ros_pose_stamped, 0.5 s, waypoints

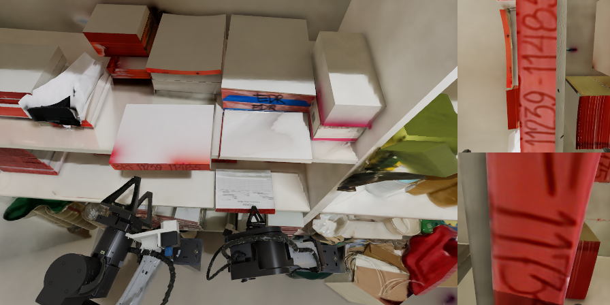R 142 -51 19, 99 8 -9, 8 7 99, 58. L 70 222 409, 97 -24 0, -1 0 -100, 82. Camera -96 39 887, 48 1 -87, 5 -100 1
right_pose: {position: {x: 0.1422, y: -0.0513, z: 0.0188}, orientation: {x: 0.482, y: 0.557, z: 0.480, w: 0.476}}
right_gripper: {position: 0.0583}
left_pose: {position: {x: 0.0699, y: 0.2223, z: 0.4090}, orientation: {x: -0.438, y: 0.557, z: -0.556, w: 0.434}}
left_gripper: {position: 0.0821}

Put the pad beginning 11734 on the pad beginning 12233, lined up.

right_pose: {position: {x: 0.1459, y: -0.0427, z: 0.0221}, orientation: {x: 0.490, y: 0.545, z: 0.499, w: 0.463}}
right_gripper: {position: 0.0582}
left_pose: {position: {x: 0.0699, y: 0.2225, z: 0.4087}, orientation: {x: -0.439, y: 0.557, z: -0.556, w: 0.434}}
left_gripper: {position: 0.0824}
